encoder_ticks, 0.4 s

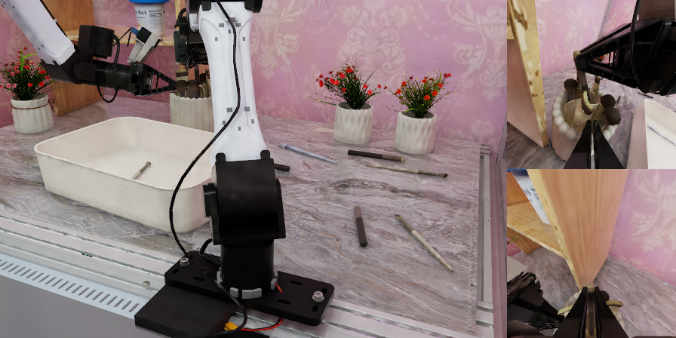R joints 35 122 93 10 -1 0, 517 60 194, 75 55 -36, 59 -81 0, 10. L joints -8 119 61 42 55 -4, 468 96 132, 42 -89 -16, -84 -45 30, 4. Camera -438 -509 378, 84 38 -39, 41 -91 0
2447,3435,3103,2158,2034,2043,10,1954,3405,2746,2525,2677,2005,4

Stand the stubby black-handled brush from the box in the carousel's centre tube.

2450,3463,3218,1849,2048,2050,8,1953,3417,2744,2506,2676,2003,5
